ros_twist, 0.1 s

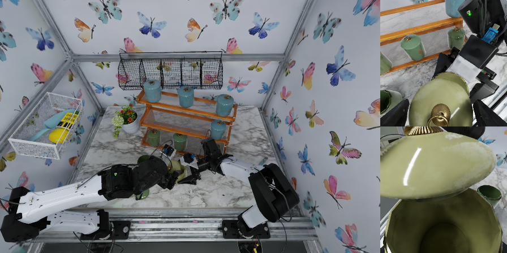R 196 -11 152, -24 94 -26, 97 24 -2, 78. L 181 16 244, 62 -45 -64, -59 -81 0, 79. Camera -122 -59 872, 63 -1 -78, -1 -100 0

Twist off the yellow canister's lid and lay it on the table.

right_twist: {linear: {x: 0.069, y: -0.025, z: -0.023}, angular: {x: 0.07, y: -0.03, z: -0.43}}
right_gripper: {position: 0.037}
left_twist: {linear: {x: -0.074, y: 0.014, z: -0.017}, angular: {x: 0.02, y: 0.00, z: -0.41}}
left_gripper: {position: 0.038}
